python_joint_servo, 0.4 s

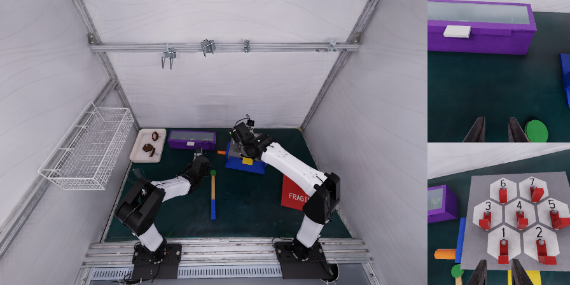R joints 40 103 101 -52 32 42, 406 -89 254, 71 -10 -69, -23 -97 -9, 25. L joints -33 95 46 13 -25 -19, 400 130 108, 84 -5 -54, -4 -100 2, 20. Camera -133 64 887, 66 -1 -75, -2 -100 0
right.servo_j([0.690, 1.796, 1.757, -0.916, 0.558, 0.736])
right.gripper.move(0.025)
left.servo_j([-0.577, 1.661, 0.800, 0.221, -0.433, -0.327])
left.gripper.move(0.020)

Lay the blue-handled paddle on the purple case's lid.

left.servo_j([-0.733, 1.567, 0.680, 0.214, -0.571, -0.469])
left.gripper.move(0.030)
